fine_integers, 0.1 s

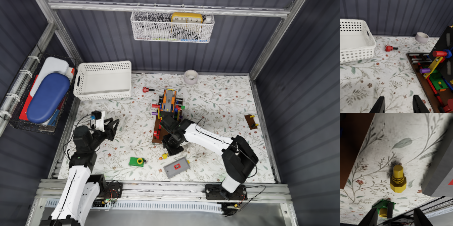R 180 -13 74, -16 32 -93, -87 -49 -2, 44. L 288 246 187, 87 -41 -29, -35 -91 23, 34. Camera -100 -15 981, 48 -1 -88, 2 -100 2
18035,-1333,7380,-25104,14620,4479,4417,28777,24646,18733,22340,-2197,15745,3438

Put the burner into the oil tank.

17757,-1587,7231,-25327,14835,4567,4447,27960,24933,19162,22088,-4149,16256,3416
